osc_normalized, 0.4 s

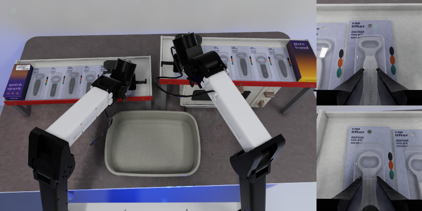R 515 -106 256, 69 0 -72, -3 -100 -3, 18. L 518 120 145, 68 3 -74, 3 -100 -1, 18. Camera 1 -6 873, 48 -1 -88, -1 -100 0

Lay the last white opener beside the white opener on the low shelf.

[-0.019, -0.033, 0.003, 0.004, 0.002, 0.017, 1.00, -0.019, 0.023, 0.004, 0.000, 0.000, 0.000, 1.00]
